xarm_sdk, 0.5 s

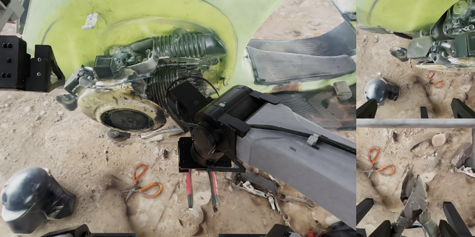R 191 -52 315, 11 3 -99, 3 -100 -3, 59. L 272 255 516, 49 1 -87, 1 -100 -1, 92. Camera 47 2 755, 52 0 -86, 1 -100 1
right.set_servo_cartesian([191.5, -51.8, 314.9, -178.5, -6.3, 1.4])
right.set_gripper_position(548)
left.set_servo_cartesian([271.7, 255.4, 515.6, -179.2, -29.2, -0.1])
left.set_gripper_position(850)

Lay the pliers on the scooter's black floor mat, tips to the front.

right.set_servo_cartesian([209.6, -120.5, 367.0, -180.3, -5.6, -24.9])
right.set_gripper_position(490)
left.set_servo_cartesian([271.6, 255.3, 515.7, -179.2, -29.2, -0.1])
